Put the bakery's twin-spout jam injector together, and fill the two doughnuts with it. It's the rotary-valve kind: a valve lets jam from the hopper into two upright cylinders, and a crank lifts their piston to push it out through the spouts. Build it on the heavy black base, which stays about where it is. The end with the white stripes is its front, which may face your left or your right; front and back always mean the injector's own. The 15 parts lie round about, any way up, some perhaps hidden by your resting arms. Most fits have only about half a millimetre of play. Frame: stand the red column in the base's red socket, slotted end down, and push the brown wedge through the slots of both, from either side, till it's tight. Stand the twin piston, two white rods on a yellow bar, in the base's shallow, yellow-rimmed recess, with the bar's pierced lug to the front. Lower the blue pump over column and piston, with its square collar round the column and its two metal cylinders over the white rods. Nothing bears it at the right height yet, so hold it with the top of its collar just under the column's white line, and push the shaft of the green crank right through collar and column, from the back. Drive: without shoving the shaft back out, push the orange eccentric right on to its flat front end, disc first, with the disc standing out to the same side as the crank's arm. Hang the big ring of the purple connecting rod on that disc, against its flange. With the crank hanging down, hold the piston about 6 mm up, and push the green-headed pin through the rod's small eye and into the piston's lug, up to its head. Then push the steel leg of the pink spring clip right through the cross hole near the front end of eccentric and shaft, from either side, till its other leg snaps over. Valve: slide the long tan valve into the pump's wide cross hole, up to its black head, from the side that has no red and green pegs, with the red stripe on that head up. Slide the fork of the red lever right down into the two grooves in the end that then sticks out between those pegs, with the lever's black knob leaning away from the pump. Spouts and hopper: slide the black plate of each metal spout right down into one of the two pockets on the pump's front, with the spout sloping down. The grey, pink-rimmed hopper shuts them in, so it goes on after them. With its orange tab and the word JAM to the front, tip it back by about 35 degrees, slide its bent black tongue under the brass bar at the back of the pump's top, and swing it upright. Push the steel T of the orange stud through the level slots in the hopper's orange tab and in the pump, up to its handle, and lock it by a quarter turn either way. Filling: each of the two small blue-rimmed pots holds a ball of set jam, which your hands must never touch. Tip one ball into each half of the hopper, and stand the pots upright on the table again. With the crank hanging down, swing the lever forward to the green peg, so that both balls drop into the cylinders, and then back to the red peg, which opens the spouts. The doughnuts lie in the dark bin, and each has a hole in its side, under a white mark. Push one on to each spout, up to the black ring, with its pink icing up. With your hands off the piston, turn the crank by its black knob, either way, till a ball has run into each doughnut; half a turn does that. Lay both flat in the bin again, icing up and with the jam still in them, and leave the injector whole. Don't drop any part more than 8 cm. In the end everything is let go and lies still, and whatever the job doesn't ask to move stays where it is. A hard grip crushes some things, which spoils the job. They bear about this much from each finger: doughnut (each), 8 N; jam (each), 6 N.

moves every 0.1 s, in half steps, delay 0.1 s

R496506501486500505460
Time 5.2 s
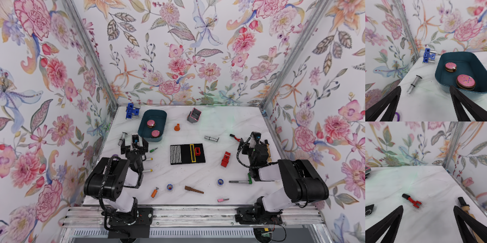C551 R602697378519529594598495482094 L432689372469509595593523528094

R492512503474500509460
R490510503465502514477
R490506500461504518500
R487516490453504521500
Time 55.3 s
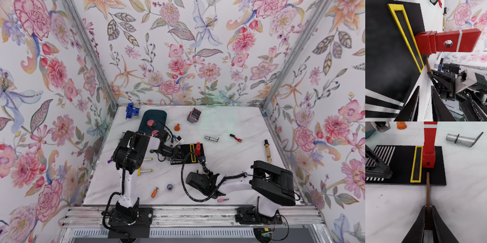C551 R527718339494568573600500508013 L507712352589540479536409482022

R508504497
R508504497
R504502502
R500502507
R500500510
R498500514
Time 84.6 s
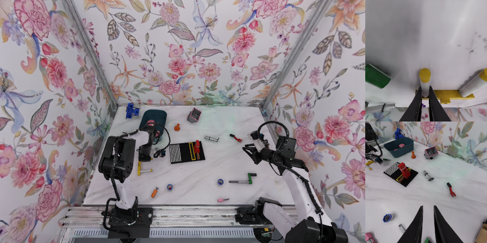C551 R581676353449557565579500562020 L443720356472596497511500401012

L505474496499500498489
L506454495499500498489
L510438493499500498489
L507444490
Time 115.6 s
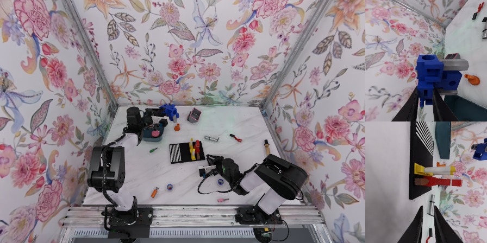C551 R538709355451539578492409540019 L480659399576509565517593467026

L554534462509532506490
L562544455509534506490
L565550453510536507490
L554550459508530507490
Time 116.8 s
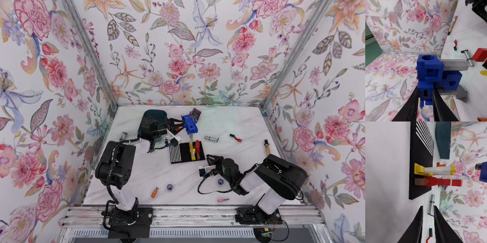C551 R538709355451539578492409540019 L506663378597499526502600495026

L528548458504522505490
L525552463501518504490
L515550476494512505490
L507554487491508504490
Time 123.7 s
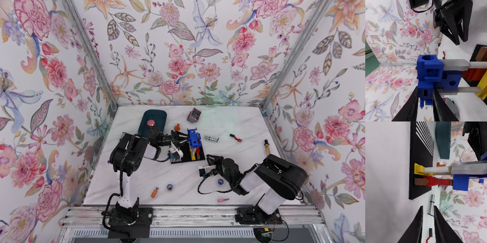C551 R538709355451539578492409540019 L511682370599500513500600499026

L500512500
L501512502
L501516502
L500516500
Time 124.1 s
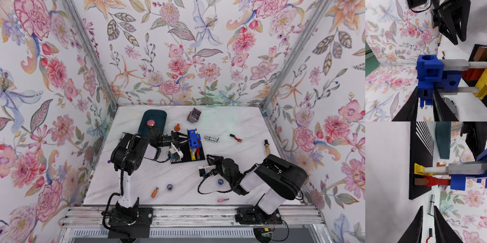C551 R538709355451539578492409540019 L511683370599500513500600499026

L500512500
L500508500
hold
hold
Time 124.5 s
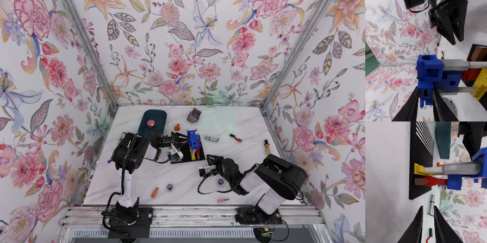C551 R538709355451539578492409540019 L511685370599500513500600500026

hold
L500508500
L500514500
L500514500
L501516502
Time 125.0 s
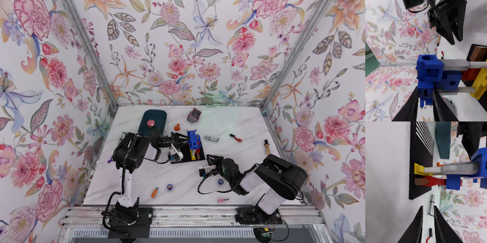C551 R538709355451539578492409540019 L511686370599500513500600500026

L501516502
L501514502
L500508500
hold
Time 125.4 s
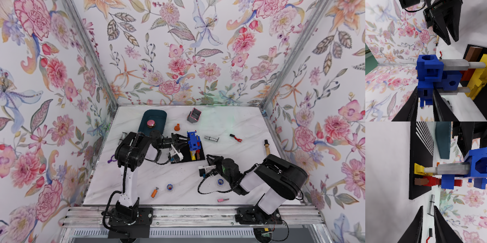C551 R538709355451539578492409540019 L511688371599500514500600499026

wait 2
L500504500
L498510501
L497514502
L497512502
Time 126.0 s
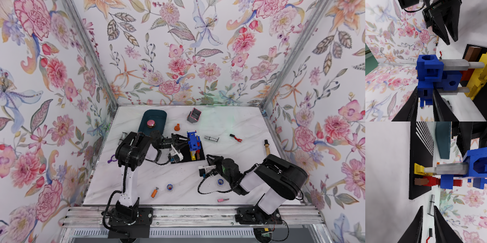C551 R538709355451539578492409540019 L511689370599500514500600499026

L498504501
hold
hold
R519490508493508508540
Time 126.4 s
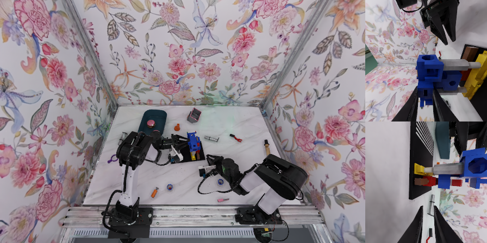C551 R538709355451539578492409540019 L511690370599500514500600499026

R536478518488518514540
R549468521481526522540
R553466517478528527520
R553478510472530526511
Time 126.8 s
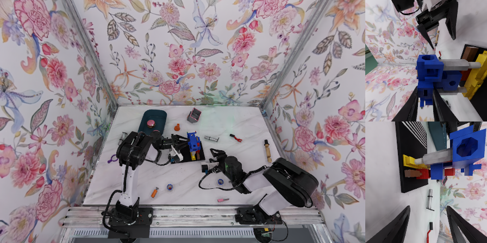C551 R545704358457538582504410544077 L511690370599500514500600499026

R555488506468530527500
R555492503463530528500
R557494502463532531500
R555500496462532529500
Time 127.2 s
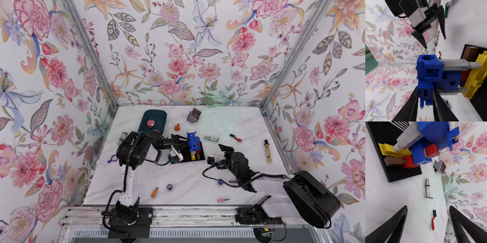C551 R554699361466542584525418551078 L511690370599500514500600499026

R553504490462532529500
R551508484462532529500
R551508484463532531500
R548508481463534531500
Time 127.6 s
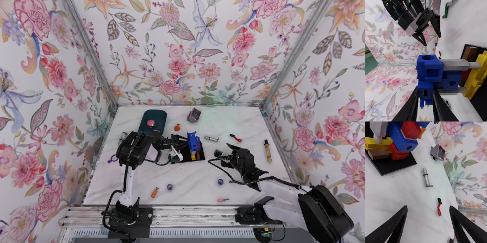C551 R563699360475551582545431556078 L511690370599500514500600499026

R547508479463534531500
R543508477465534529500
R543508474466534531500
R541510471466536531500
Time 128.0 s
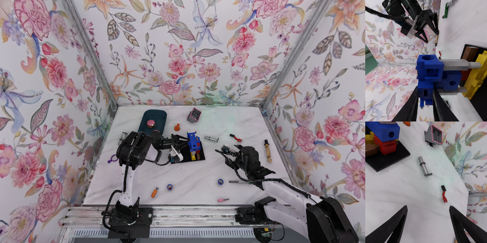C551 R571699358482560578564447555078 L511690370599500514500600499026

R540508470466536531500
R535506471467536530500
R534506469467536530500
R532508466469538529500
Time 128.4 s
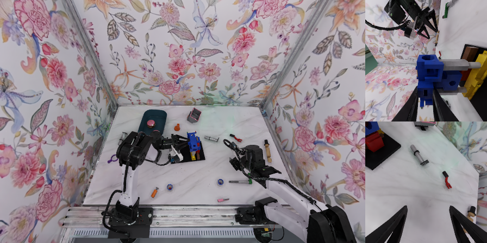C551 R578700355489569571580464548078 L511690370599500514500600499026

R532508466469538529500
R529508465469540529500
R529506465469540529500
R526506465469540529500
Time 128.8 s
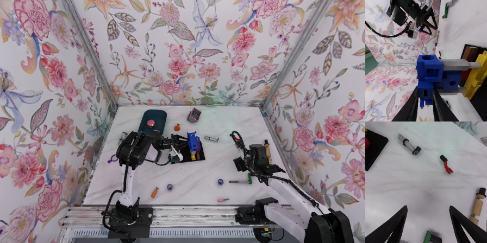C551 R584702351494578563592480534078 L511690370599500514500600499026

R525508463468540527500
R522508463468540527500
R520510460469540526500
R518510461469540526500
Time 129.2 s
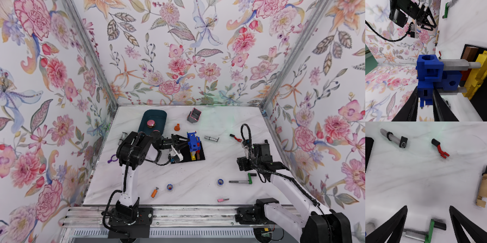C551 R589703347497585553599494515078 L511690370599500514500600499026

R518510461469542526500
R516508462469542526500
R515506463469542526500
R512504463469542526500
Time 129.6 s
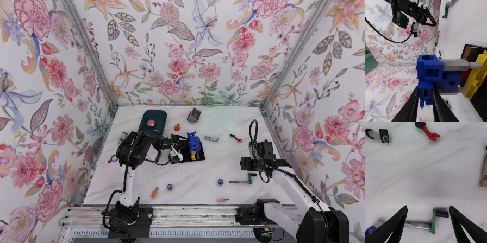C551 R593704343498591542600505494078 L511690370599500514500600499026

R509504463469542526500
R508504464471544525500
R506504462471544525500
R508504464470544523500
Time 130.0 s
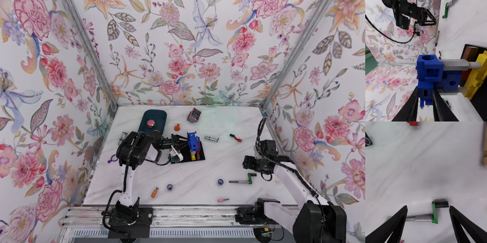C551 R596706339496595531595513471078 L511690370599500513500600499026

R506502465470544523500
R505502466471544525500
R503500465471544525500
R502500466471544525500
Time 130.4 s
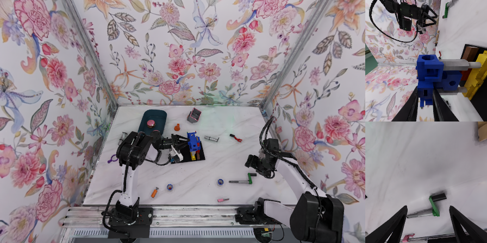C551 R598707336493598521584517449078 L511690370599500513500600499026

R500498467471544525500
R500498470471544525500
R500498470471546525500
R498498471471546525500
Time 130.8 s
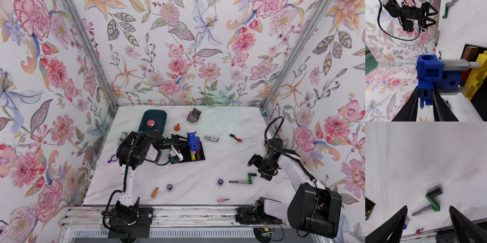C551 R600707334487598512568518429078 L511690370599500513500600499026

R495496471471546525500
R495496471471544525500
R495494474471544525500
R495494474469546526500
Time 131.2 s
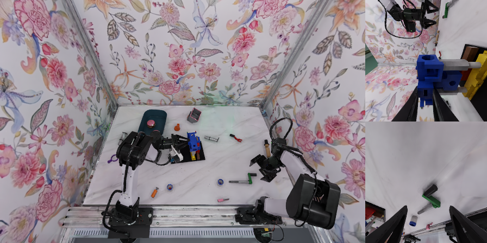C551 R602708333480598505549515414078 L511690370599500513500600499026

R493494475471546527500
R493494475471546527500
R492492473471546527500
R492492476471546527500
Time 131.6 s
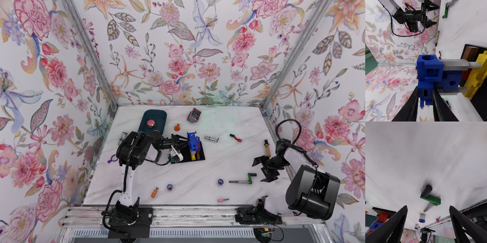C551 R604709331471596501526509404078 L511690370599500513500600499026

R490490477471546527500
R490490480472542526500
R490490480475538527500
R485488481480526520500
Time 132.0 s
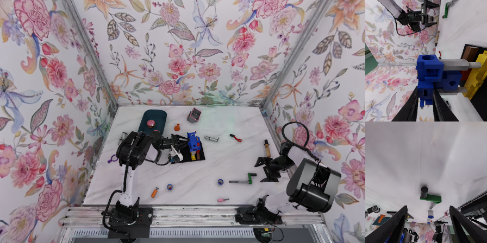C551 R606710331462593500504502400078 L511690370599500513500600499026

R483488481485516517500
R481486482487508513500
R481486482488504511500
R481486482488502511500
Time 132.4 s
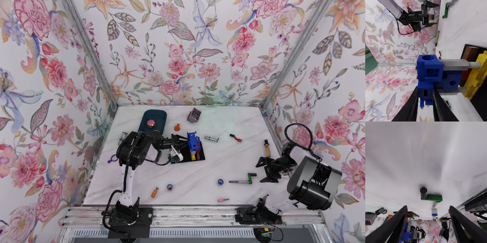C551 R606710331460592500498499400078 L511690370599500513500600499026

R484486482488502511500
R485490484490502510500
R488494484492500509500
R490496487494500505500
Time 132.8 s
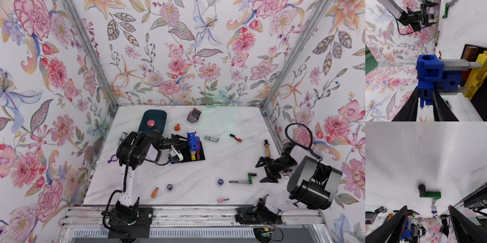C551 R604708329456590498497496400078 L511690370599500513500600499026

R494498492
hold
hold
hold
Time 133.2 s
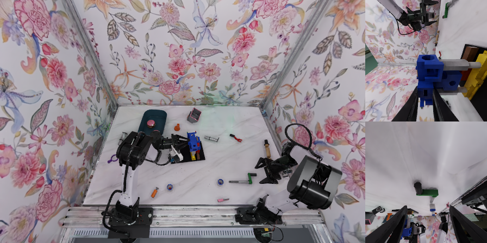C551 R603708328455589496497494400078 L511690370599500513500600499026

hold
R490520500
R482536499
R482538499
R484540502
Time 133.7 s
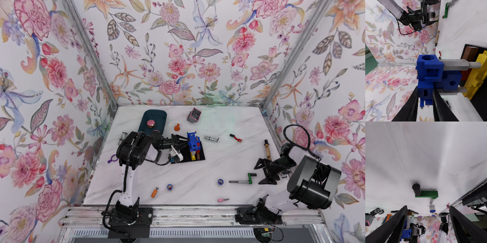C551 R601711327455589494497493400078 L511690370599500513500600499026

R489536508
R488538507
R486534505
R491528504
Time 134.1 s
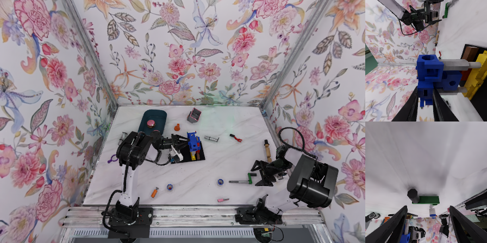C551 R599715327455589495497493400078 L511690370599500513500600499026

R492526506
R491524504
R490526503
R490526503
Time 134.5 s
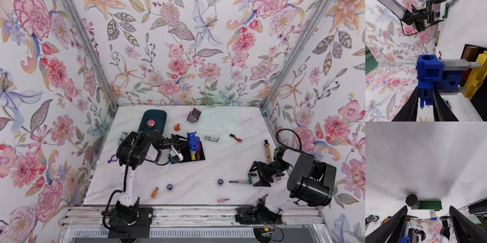C551 R598718328455589495497493400078 L511690371599500513500600499026

R494520502
R495514504
R497510502
R497510500
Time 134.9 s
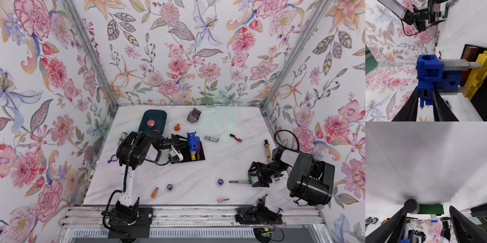C551 R598719328456589496497494400078 L511690371599500513500600499026

R496508498
R496508498
R497506500
R498504501
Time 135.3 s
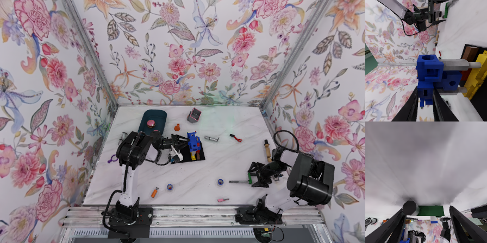C551 R597720328456589496497494400078 L511690371599500513500600499026

hold
hold
hold
hold
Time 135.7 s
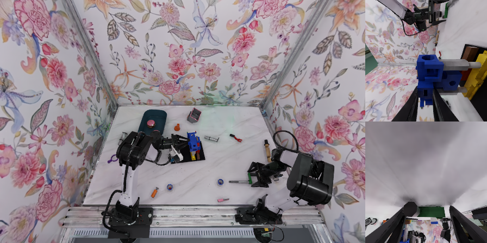C551 R597720328456590497497495400078 L511690371599500513500600499026

R502500499498500501460
R502500499500500500460
R504486499500500500460
R504474499500500500460
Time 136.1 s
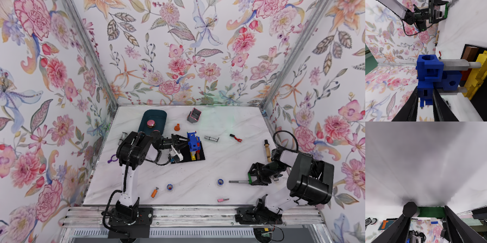C551 R597720328455589496497494400059 L511690371599500513500600499026

R509454498500500500460
R514434502502500499460
R512442503
R508460497
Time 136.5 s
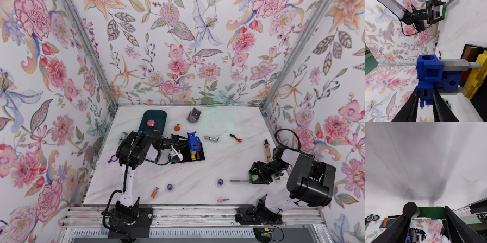C551 R598715329456590498496495400059 L511690371599500513500600499026

R502480489
R503486490
R504486495
R505488496
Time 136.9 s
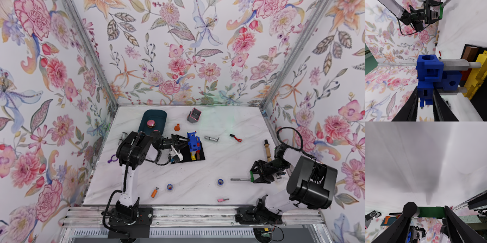C551 R598714328455589496497494400059 L511690371599500513500600499026

R506488498
R507490502
R505494504
hold
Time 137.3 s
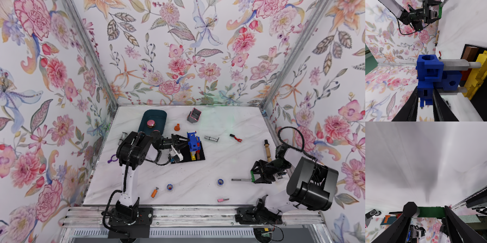C551 R599712328455589496497495400059 L511690371599500513500600499026

hold
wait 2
R497494530500498500490
R494486558503496500490
R494484568501496502490
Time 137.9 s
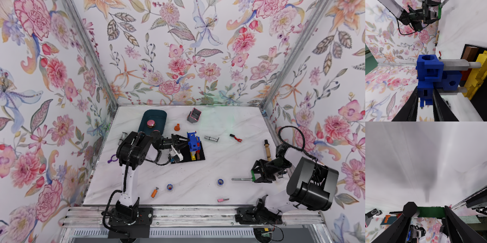C551 R599710331457590497499496400059 L511690371599500513500600499026

R483488573500496503490
R475492572496498505490
R467490578498498507490
R472494559496502508490
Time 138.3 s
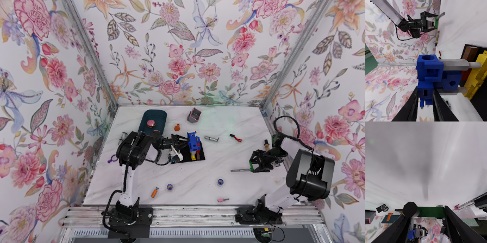C551 R598708344458591497505499400059 L511690371599500513500600499026

R465494557497502510490
R459496559496502508490
R450494573497500510490
R459498559497502510490
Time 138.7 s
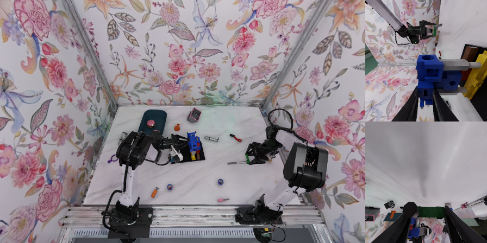C551 R594706355458591497507500400059 L511690371599500513500600499026

R455500557497502510490
R448502554494502509490
R437500569497498510490
R447504553497500510490
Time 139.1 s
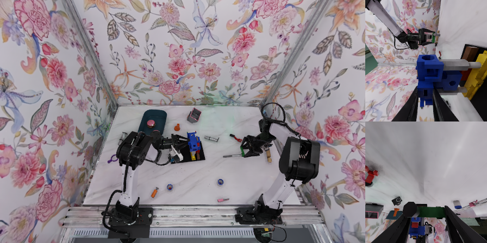C551 R588704364457590497510501401059 L511690371599500513500600499026

R445506547496500511490
R438508547494500509490
R428506560496500511490
R437508546497500510490
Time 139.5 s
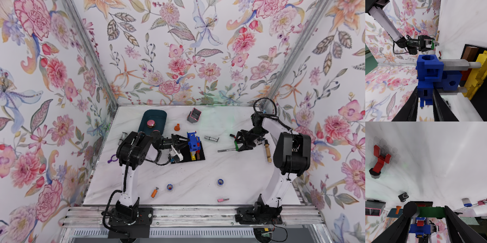C551 R580703373456590496513502401059 L511690371599500513500600499026

R438510537496500511490
R441512532494502509490
R438512537494500509490
R439514532494500509490
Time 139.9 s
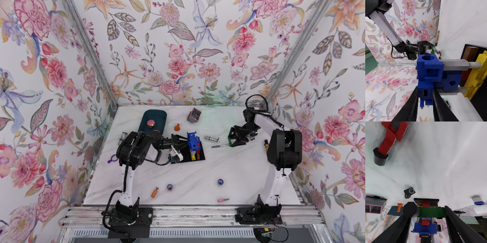C551 R572703379454589496515503401059 L511690371599500513500600499026

R451514522494502509490
R460514513493504508490
R465514507495504506490
R462514506495502506490
